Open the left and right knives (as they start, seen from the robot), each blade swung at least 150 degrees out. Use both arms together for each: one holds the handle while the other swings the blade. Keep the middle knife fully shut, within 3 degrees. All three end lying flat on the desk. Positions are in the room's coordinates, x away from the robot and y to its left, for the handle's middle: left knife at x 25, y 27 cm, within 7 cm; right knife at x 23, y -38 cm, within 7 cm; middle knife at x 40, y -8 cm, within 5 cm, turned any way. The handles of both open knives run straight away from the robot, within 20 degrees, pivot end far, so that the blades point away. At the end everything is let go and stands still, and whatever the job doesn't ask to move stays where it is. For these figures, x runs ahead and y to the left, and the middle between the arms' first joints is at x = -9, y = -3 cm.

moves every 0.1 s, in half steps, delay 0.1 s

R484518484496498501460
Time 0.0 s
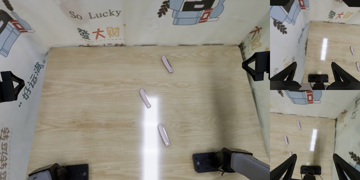C573 R588605301492587549599501513092 L417603284499590545600497508092

R470536470494496501460
R443562442490494501477
R425572426492496501500
R416584413494498499500
R418590413496502498500
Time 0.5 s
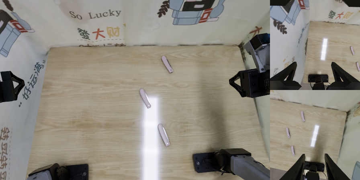C573 R576618290488591539597503522050 L417603284499590545600497508092

R422594413499506496500
R426594418503508494500
R427594422509512495500
R427594424512514498500
R428594428518516502500
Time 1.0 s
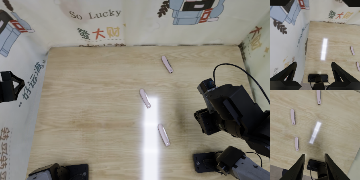C573 R556641269488593534593499537050 L417603284499590545600497508092

R428594430521518507500
R430590435525516513500
R429586439524516515500
R447566457522516517500
R461546473518516516500
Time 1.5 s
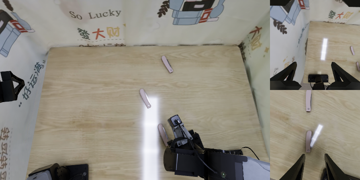C573 R539662251483589542590496544050 L417603284499590545600497508092

R478516495514516514500
R491502505511512509500
R497494510509510507500
R495494509507506507500
R495494507507504507500
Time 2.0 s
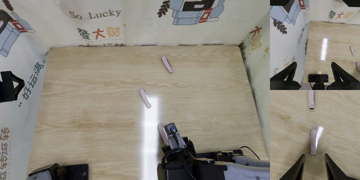C573 R535667248482586547592498539050 L417603284499590545600497508092

R495496507505504505500
R497496506506504503500
R498496504
R498498502
hold
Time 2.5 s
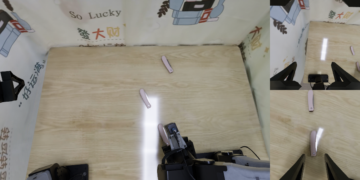C573 R535667249481585550593499537050 L417603284499590545600497508092

hold
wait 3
R488518513
R480536528
R492550533
R504554531497496490500
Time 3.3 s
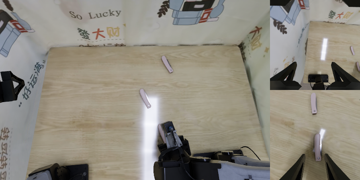C573 R530669251478583551593503535050 L417603284499590545600497508092

R508540519497494490500
R509530511495492489500
R507520505495494491500
R508516503495494493500
R506514501497496496500
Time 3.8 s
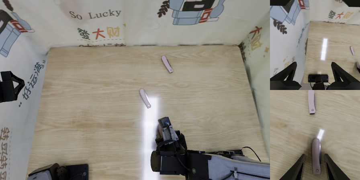C573 R530675255479583551593501536050 L417603284499590545600497508092

R506514501497496496500
R506514501497496496500
R508514503495496493500
R508514503495498493500
R508516503495498495500
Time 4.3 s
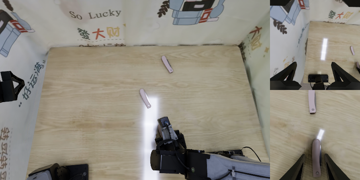C573 R530676256479583551593500537050 L417603284499590545600497508092

R504516502496498498500
R506516503497496496500
R508516503495496493500
R508514503495498495500
R508512501495498495500
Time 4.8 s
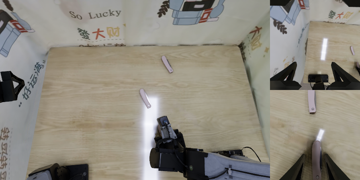C573 R530677257479583551593501536050 L417603284499590545600497508092

R508510499495496495500
R508510499497496496460
R508510499497496496460
R506508499497498496480
R506508499497498496486
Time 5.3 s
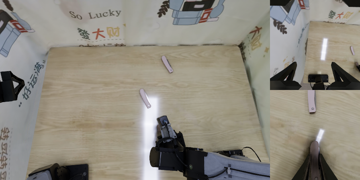C573 R530678257479583551593500537024 L417603284499590545600497508092

R506508499496498498486
R506508497496500498486
R507508495
R507508495
R507508495
R507508495
R506506497
R506506497
R506506497
R506506497
R506506497
R504506497
R504506497
R504506497
R506506497
R506506497
R506474497 L524514499497498496460
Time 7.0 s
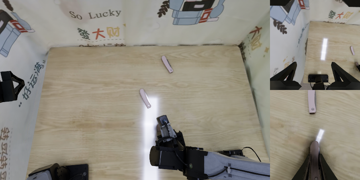C573 R530678257479583551593500537024 L417603284499590545600497508092

R504444499 L546528500495498491460
R485422542493490495490 L585550499488494482468
R444404592488480502490 L607558498488488480486
R418414641487462506490 L624566496487482478493
R415440661488444500490 L628570494483474478500
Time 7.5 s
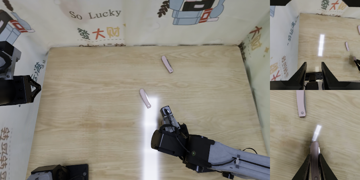C573 R533672265488590542593496535024 L433613284509593535599489505040

R420468667490432499490 L626572494480470481500
R413468672493424507490 L626576496478468485500
R409462678502422516490 L625584500475468489500
R408458684509422521490 L627588500473466492500
R412460684517424524490 L627586502474466495500
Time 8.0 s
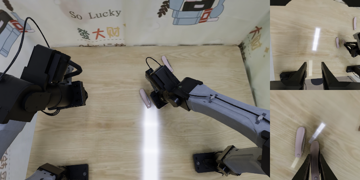C573 R524673298480595523580502560024 L463629283516596521597481514040

R418460685523426527490 L627586502476468499500
R425462674529432528490 L627584502477468503500
R429460664533436528490 L630578507481470504500
R443480616529452522490 L637568515489470505500
R454498577526464515490 L639564518491470505500
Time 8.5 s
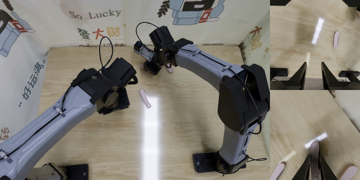C573 R513675332459590517553509584024 L490650281510599503595489528040

R466504542521478511490 L637562517493472507500
R472508533519486507490 L631562517495474509500
R483514524514492504490 L603546515499478508500
R490512517510494501490 L557524511501482504500
R493512511506496499490 L523500513504486502500
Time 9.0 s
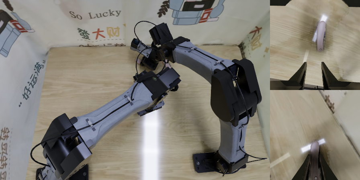C573 R509678338451585519543505590024 L517665281504600496593498538040

R495512509504496499490 L506488517506490501500
R495512511504496497490 L504490519506494499500
R495512511504498497490 L502496516506496501500
R495512511504498499490 L500496514
R495512511 L502496514
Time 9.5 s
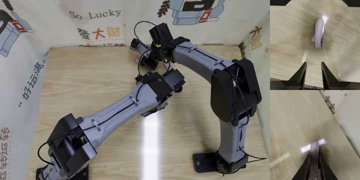C573 R509678338451585519542505591024 L518665281503600497591498541040

R495512509 L501500510
R495512509 L499500506
R497512510 L498502504
R497510510
R497510510
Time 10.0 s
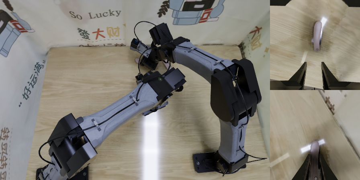C573 R509678338450585519542504591024 L518664283503600499591498542040

R497510510
R497510508
R497510508
R497510508
R497512508
R497512508
R497510508
R497512508
R497512508
R497510508
R497512508
R497512508
R497516510505500495490
R496522512507500493490
R498526512505500493490
R503530508503500492490
R503530506503500492490
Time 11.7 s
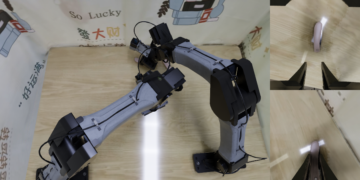C573 R508678339449584520541503591024 L518664283503600499591498542040

R503530506501500490490
R505530505501500490516
R505530505501502490516
R506528503501502492512
R500500500500500500500
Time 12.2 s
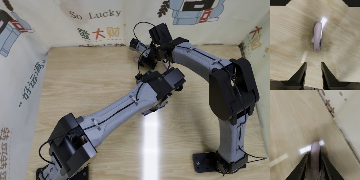C573 R507678339448583520540503592038 L518664283503600499591498542040

R500500500
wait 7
R511482495
R523464491
R545434492
R565408494
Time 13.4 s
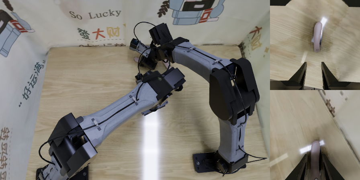C573 R509678338449584518539504592038 L518664283503600499591498542040

R560396508510500503500 L508520503498502500500
R542386521519498508500 L515542508496504501500
R514394520521496511500 L511552505
R496408516521496511500 L510550501
R490420515519496510500 L504530499
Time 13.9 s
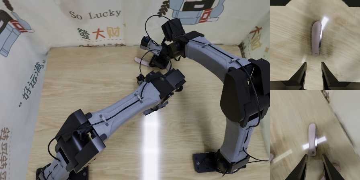C573 R520674336453587514542509590038 L520670284501600498591500542040

R490422515519496510500 L499522496
R490422515519496510500 L493522491
R490422515519498510500 L489524489
R492428515517498510500 L490526487496504503500
R495446511513500508500 L490526487496504503500
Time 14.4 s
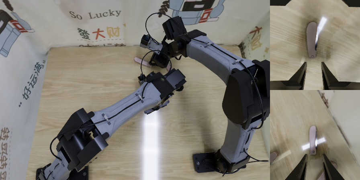C573 R520671337451586515541507591038 L521672285503600499591497542040

R497472510507500505500 L490526487496504503500
R499490508 L490524487496504503500
R499500506 L490526487496504503500
R499500506 L490526487496504503500
R499500504 L488526486496504503500
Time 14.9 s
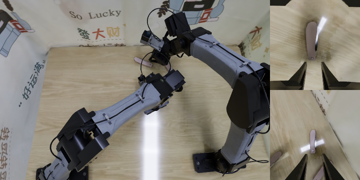C573 R519664338448583519540504592038 L521673285504600500591497542040

L490526487496504503500
L490526487495504505500
L489524489496504503500
L489524489496504503500
L490520487496504503500
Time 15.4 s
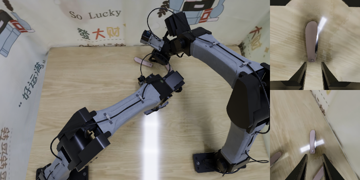C573 R519664338448583519540503592038 L521675285504600500591497542040

L488520486495504505500
L490518487495504505500
L491514489496502503500
L495510493
L499506496
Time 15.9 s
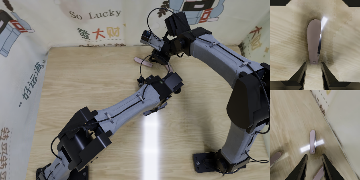C573 R519664338448583519540503592038 L520677284502600498591499541040

hold
hold
hold
L500500500500500500468
L500500500500500500468
L500500500500500500486
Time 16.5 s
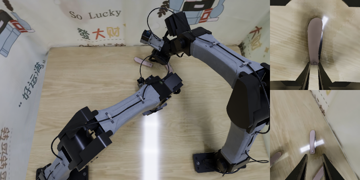C573 R519664338448583520540503592038 L520677284502600497591499541020

L500500500500500500490
L500500500500500500490
L500500500500500500490
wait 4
R493500491491502505481 L498474500
R484496482485506510481 L498448500
R469492462469512520490 L474428495493498493490
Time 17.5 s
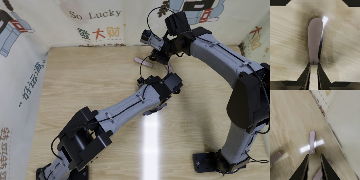C573 R519664338448583520540503592030 L520677284502600497591499541018

R457492442454516526500 L458410495488496484490
R443488424439520533500 L429402489483494476490
R434484415429522535500 L410398482480492469490
R425482408421522534500 L405406474480494465490
R421480405417520532500 L406414466479494463490
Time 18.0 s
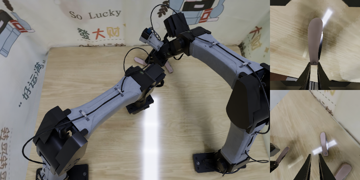C573 R512660329436577505548535581020 L504667281507598484589501546018

R421482407414520527500 L408420462481496459490
R425490406410518525500 L410420462483494456490
R429494406407516518500 L410422462488494452490
R432492405405514514500 L412422465492492451490
R431488407404512510500 L427430469498494453490
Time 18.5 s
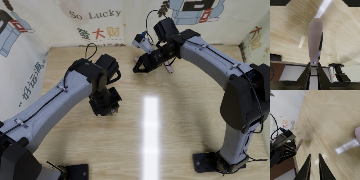C573 R498655315424561481547574548020 L481656275530591470582491556018

R433486409404510506500 L443438475503496458490
R435484411403508502500 L474454483506502470490
R437484411401506499500 L495464489509506479490
R431490407406504496500 L507472493508506487490
R424494404410500493500 L505476493507502491490
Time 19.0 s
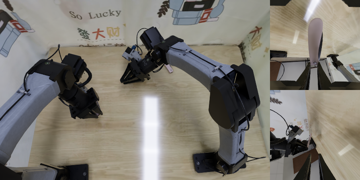C573 R486650300419542459545589502020 L471650272547583470578478559018

R426510404427498489500 L503476492505500493490
R436534405440498484500 L501478492505500495490
R457546424452500480500 L501480496504500497490
R474544438458500479500 L500488500
R491536459468500482500 L500494500
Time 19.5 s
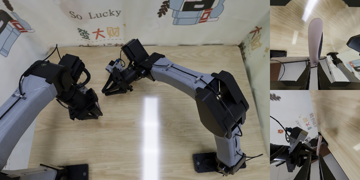C573 R470648288418527449542589480020 L472647271549582471578475558018

R502534468476500483500
R506536470482498486500
R506534472485498490500
R506534472487496490500
R506534472487496490500
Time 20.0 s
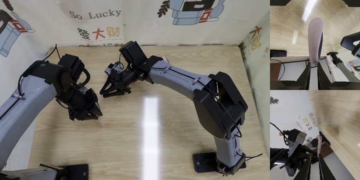C573 R469648287418527449544586473020 L472647270549582471578474558018

R503526476491496493500
R504520484493498495500
R503512492494498497500
R502504498
hold
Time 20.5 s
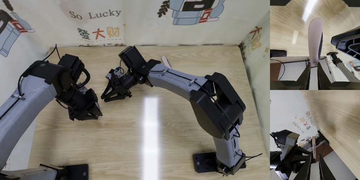C573 R469652284420527446548582470020 L472647270549582471578474558018

hold
R500496502
hold
R500498502
R498498504
R499498504
R500498502
R498498504
R498498504
R490494497504504501489
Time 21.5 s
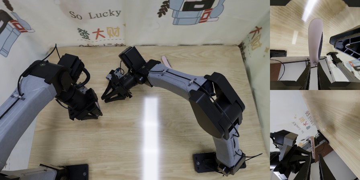C573 R469652283420527446548582469020 L472647271549582471578474558018

R483490492504506499489
R484496486501506496495
R488502480495506491500
R492498487497506492500
R495496491499506494500
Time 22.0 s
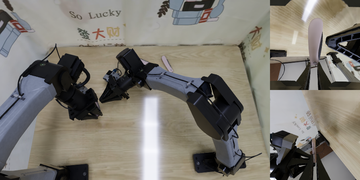C573 R466653282420526447547583470009 L472647271549582471578474558018

R495494495501506496500
R495494493501504496500
R495496491499504494500
R495496491501504496500
R495496493501504496500
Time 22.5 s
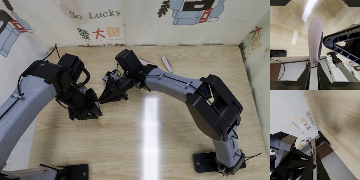C573 R465653281420526447547583470009 L472647271549582471578474558018

R495496493501504496500
R495498493501504496500
R495498493501504496500
R497500496501504496500
R499500496501504496500
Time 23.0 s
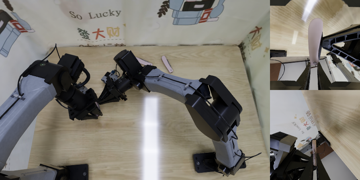C573 R465652281420526447547583470009 L472647271549582471578474558018

R499500496501504496500
R499500496501504496500
R499500496501504496500
hold
R501496496
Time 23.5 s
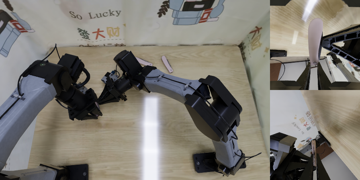C573 R464653281419526447547583469009 L471647271548583471578475558018

R500496498
R500496498
hold
hold
hold
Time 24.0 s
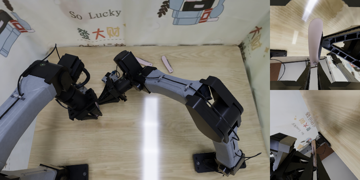C573 R464653281419528448548582469009 L471647270548583471578475558018

hold
R500496498
R498494500
R498494498
R496496498
R496496498500500500492
R496496498500500500492
hold
R498502498
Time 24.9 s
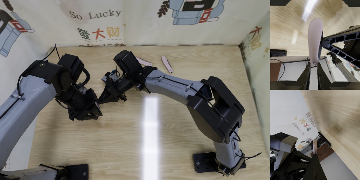C573 R464652281419528449548582469002 L472646270549582471577475558018

hold
R498502498
hold
R502500500504506497500
R506498501507514495500
R512496504513526490500
R515494506518536486500
R519492507520544482500
R521492507523550481500
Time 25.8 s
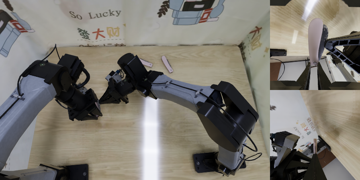C573 R466651281414536464547583471001 L472646270549582470577475558018

R522492505523550481500
R520492505522548483500 L498504502
R514494502518538486500 L498504502
R512496502513532490500 L496504501
R506498503509518495500 L498504502
